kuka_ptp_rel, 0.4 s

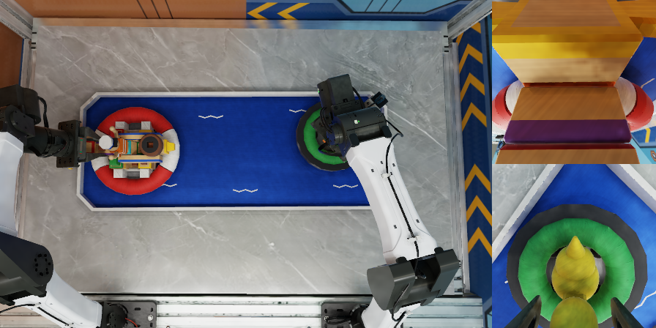R joints 14 126 111 -69 14 63, 450 -230 89, 17 -20 -97, -76 -65 0, 65. L joints 15 129 107 -77 29 -72, 412 334 72, 1 -50 -87, 100 1 1, 31. Camera 301 -10 860, 10 -1 -100, 1 -100 1

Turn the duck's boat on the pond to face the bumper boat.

R: PTP_REL {A1 -0.49, A2 0.74, A3 -2.56, A4 3.42, A5 -0.06, A6 -0.50}
R: GRIP(65.5)
L: GRIP(0.0)
